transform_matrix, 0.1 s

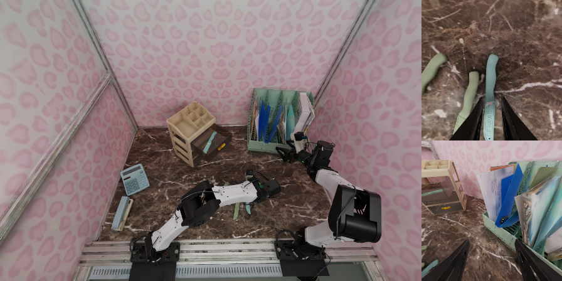R 416 -299 192, 81 53 -27, 54 -84 -2, 75. L 237 -118 31, 43 1 -90, 1 -100 0, 31. Camera -119 63 884, 64 0 -77, -1 -100 -1
right matrix: 0.237 0.543 0.805 0.416 0.132 -0.839 0.527 -0.299 0.962 -0.018 -0.271 0.192; gripper: 0.075
left matrix: 0.902 0.007 0.432 0.237 0.005 -1.000 0.006 -0.118 0.432 -0.003 -0.902 0.031; gripper: 0.031

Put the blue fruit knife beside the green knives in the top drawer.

right matrix: 0.236 0.545 0.805 0.416 0.132 -0.838 0.529 -0.299 0.963 -0.019 -0.270 0.192; gripper: 0.076
left matrix: 0.902 -0.005 0.432 0.241 -0.010 -1.000 0.010 -0.115 0.432 -0.013 -0.902 0.019; gripper: 0.032
